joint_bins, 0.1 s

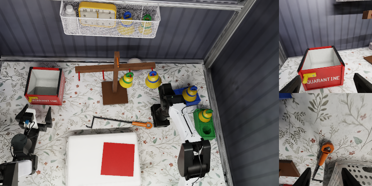R joints 6 113 90 -64 -11 90, 379 -228 87, 3 19 -98, -99 -10 -5, 54. L joints 2 97 22 75 10 6, 415 289 159, 99 -13 0, -13 -99 -7, 92. Camera 2 -2 1205, 42 -13 -90, -6 -99 12

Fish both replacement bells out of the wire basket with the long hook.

126 129 129 127 125 112 150 128 128 128 128 128 128 255
